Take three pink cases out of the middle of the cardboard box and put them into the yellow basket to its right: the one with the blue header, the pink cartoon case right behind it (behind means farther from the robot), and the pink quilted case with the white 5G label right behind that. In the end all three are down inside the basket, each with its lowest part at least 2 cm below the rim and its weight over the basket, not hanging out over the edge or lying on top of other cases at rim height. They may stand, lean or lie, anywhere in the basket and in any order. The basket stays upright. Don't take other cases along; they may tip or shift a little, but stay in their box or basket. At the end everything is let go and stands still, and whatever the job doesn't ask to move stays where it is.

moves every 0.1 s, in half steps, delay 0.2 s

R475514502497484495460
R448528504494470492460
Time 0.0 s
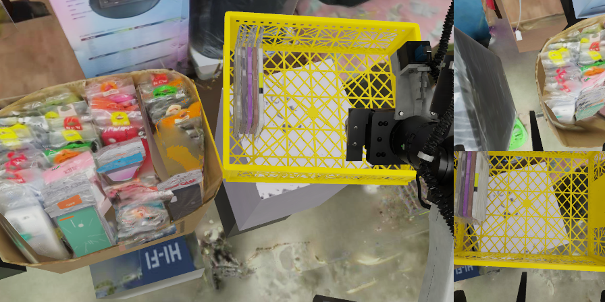C572 R564650310501584554600497504094 L385658301497591542600501506094

R429538506491458488460
R422536509493452484460
R428534510496450483464
R431538513494450480484
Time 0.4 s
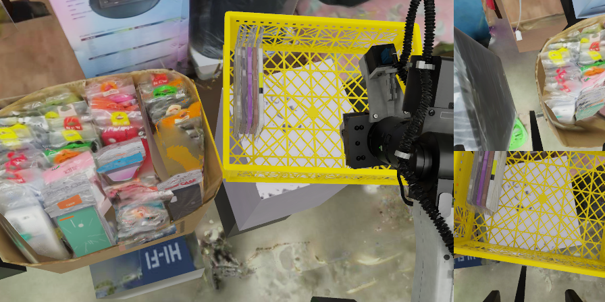C572 R553655310493587548597496522026 L385658301497591542600501506094

R431540515494450480500
R429542514494450480500
R429542512494450480500
R429542512494450480500
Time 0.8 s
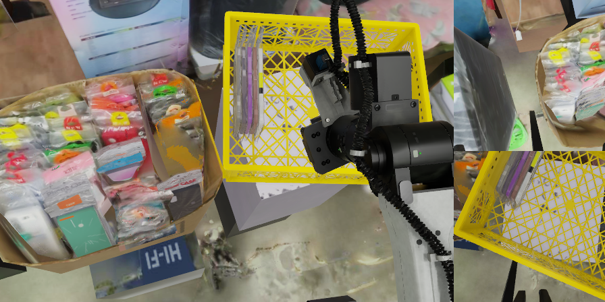C572 R541661311488590543589491544010 L385658301497591542600501506094

R429542512494450480500
R429544512494450480500
R430544510494450482500
R430544510494448482500
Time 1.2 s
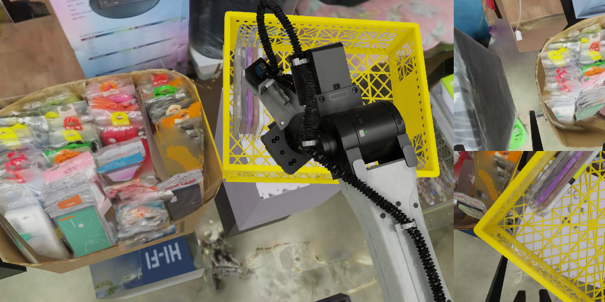C572 R527668312484593534572487569010 L385658301497591542600501506094

R428542510494448482500
R425538511494448482500
R423532513496446483500
R423526515499446485500
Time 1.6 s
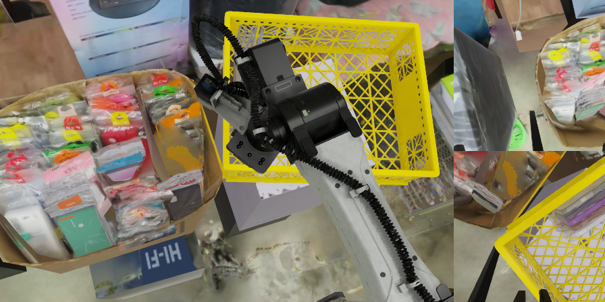C572 R515678312484596522551489585010 L385658301497591542600501506094

R425528513499446485500
R425532513497446485500
R448520511498460489500
R449524509498462489500
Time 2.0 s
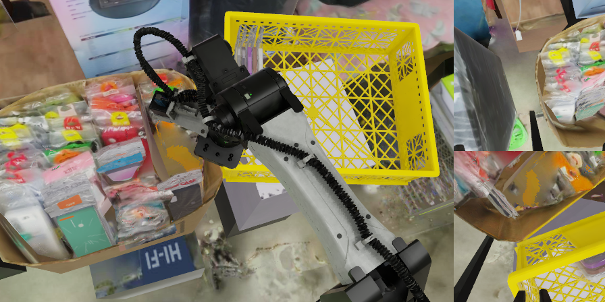C572 R503684313485598516529489595010 L385658301497591542600501506094

R448528504496460489500
R450524505496464489500
R446538502495462487500
R447542500493460486500
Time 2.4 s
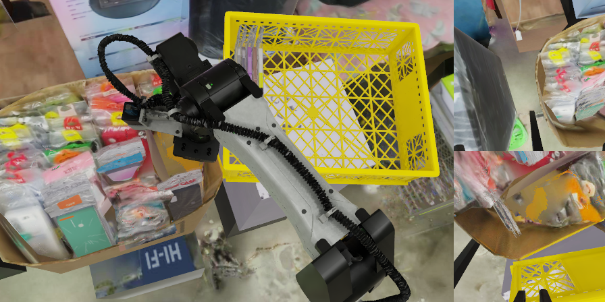C572 R494689314486598511511490599010 L385658301497591542600501506094

R450538503494464488500
R447544500495462487500
R451544497493462486500
R451542499493462486500
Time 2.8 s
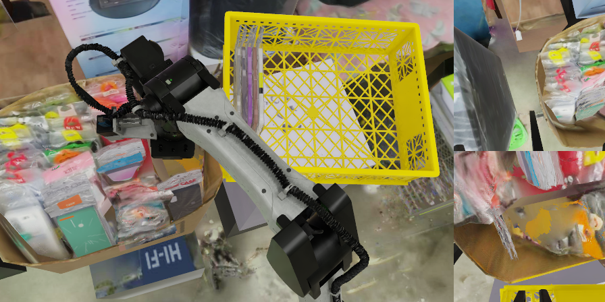C572 R484697315489599506492493599010 L385658301497591542600501506094

R471530493494472488500
R484526488493476486500
R489520487493478486500
R486522491493478486500
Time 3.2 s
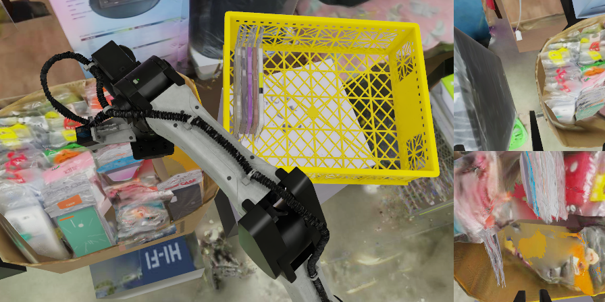C572 R476703316490599504478494597010 L385658301497591542600501506094

R489526487491480486500
R496524483491482486500
R498518483491484488500
R498516483493486488500
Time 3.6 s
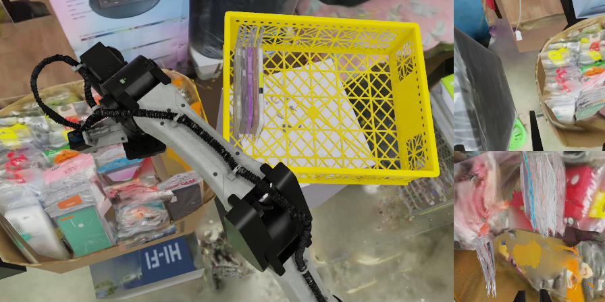C572 R473706317491600503472494596010 L385658301497591542600501506094

R498514483493486488500
R498516483491486486500
R500514482491488486500
R506512481493490488500
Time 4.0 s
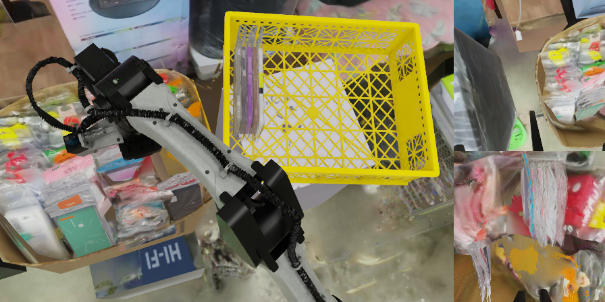C572 R470708317492600502467495594010 L385658301497591542600501506094

R513510478493492488500
R515508479493494488500
R515508479493494488500
R515508479493494488500
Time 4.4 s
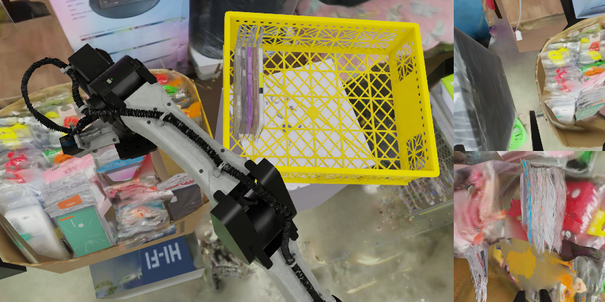C572 R469709318492600502465495594010 L385658301497591542600501506094

R515508479493494488500
R515506479493494488500
R515508479493494488500
R514506483492494490500
R512506484494496490500
R511506486494496490500
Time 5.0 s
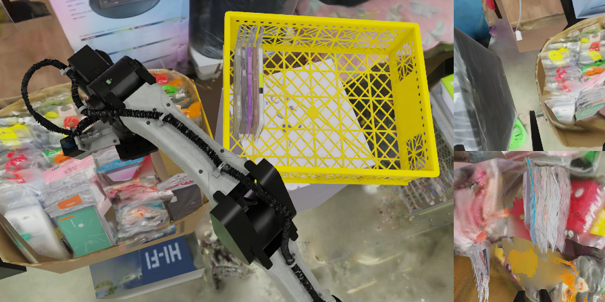C572 R470709317494600501464497593010 L385658301497591542600501506094

R511506486494496490500
R509506486494496492500
R509506488496496493500
R509506488496498493500
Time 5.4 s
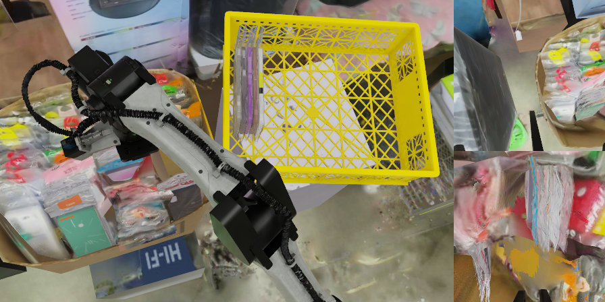C572 R470709317494600501464497593010 L385658301497591542600501506094

R509506488496498493500
R509506488496498493500
R509506488496498493500
R509506488496498493500
R509506488496498493500
R507506489496498493500
R506506493497498495500
R502504499
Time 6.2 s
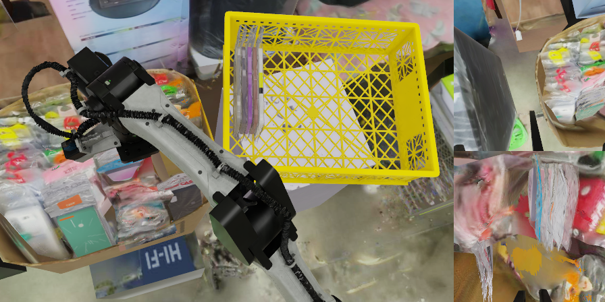C572 R471709315496600500463499593010 L385658301497591542600501506094

hold
hold
R484520500
R471536500
R463544500
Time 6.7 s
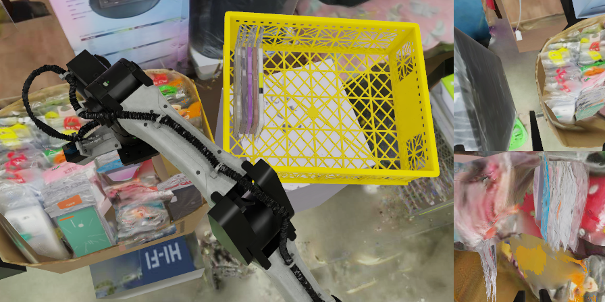C572 R471710315498600499463500593010 L385658301497591542600501506094

R462534505
R464524514506502508500
R471516520508504510500
R475516519508506510500
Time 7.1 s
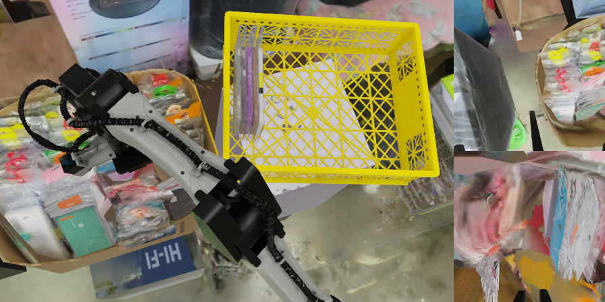C572 R468718312502600495460505591010 L385658301497591542600501506094

R478514515506506508500
R483520512505506505500
R488524507503506505500
R490528508503506505500
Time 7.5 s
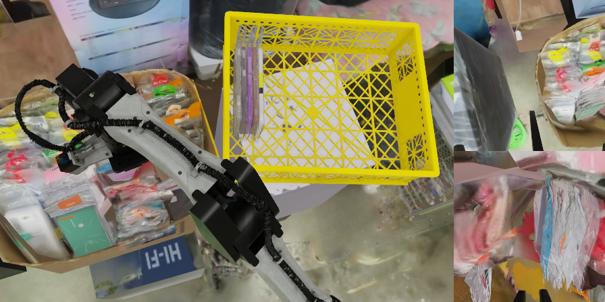C572 R466719313499600498460502592010 L385658301497591542600501506094

R492528506501506504500
R490524508503506505500
R490516508503506505500
R492516506501506502500
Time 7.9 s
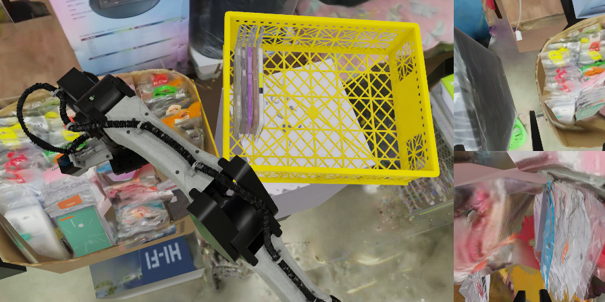C572 R466721314499600498460502592010 L385658301497591542600501506094

R492512506501506502500
R492512506501506502500
R492510506501506504500
R492506506503506505500
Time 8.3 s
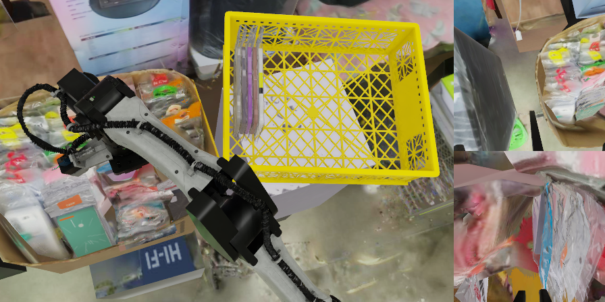C572 R466723314500600497460502592010 L385658301497591542600501506094

R492506506503506505500
R492506506503506505500
R492504506503506505500
R492504506501506502500
